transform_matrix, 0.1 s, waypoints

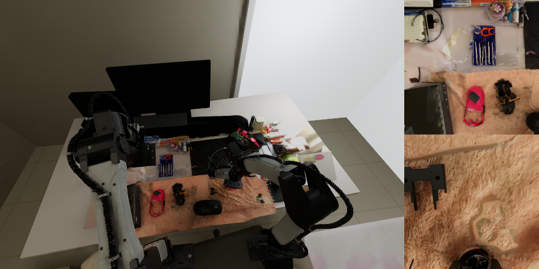R 262 -71 18, 3 24 -97, 98 -18 -2, 23. L 270 258 299, 46 1 -89, 0 -100 -1, 94. Camera -49 63 804, 62 -4 -79, -9 -100 -2
right matrix: 0.176 0.984 0.026 0.262 0.954 -0.177 0.242 -0.071 0.243 -0.018 -0.970 0.018; gripper: 0.023
left matrix: 0.889 0.001 0.458 0.270 -0.001 -1.000 0.005 0.258 0.458 -0.005 -0.889 0.299; gripper: 0.094

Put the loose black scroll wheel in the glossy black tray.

right matrix: 0.474 0.873 0.111 0.280 0.845 -0.487 0.223 -0.082 0.249 -0.012 -0.969 0.083; gripper: 0.013
left matrix: 0.889 0.001 0.458 0.270 -0.001 -1.000 0.005 0.257 0.458 -0.005 -0.889 0.299
